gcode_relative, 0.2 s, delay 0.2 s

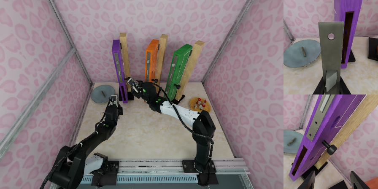R 446 103 299, 83 53 -17, 53 -67 51, 55. L 369 237 187, 95 4 -30, 3 -100 -4, 20. Camera -111 59 883, 63 0 -78, -1 -100 0

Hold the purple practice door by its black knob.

T1 G91 G1 X-0.6 Y-0.1 Z0.5 A-0.2 B-0.2 C0.2 S55.4
T2 G91 G1 X0.0 Y0.0 Z0.0 A-0.1 B0.1 C0.0 S0.0
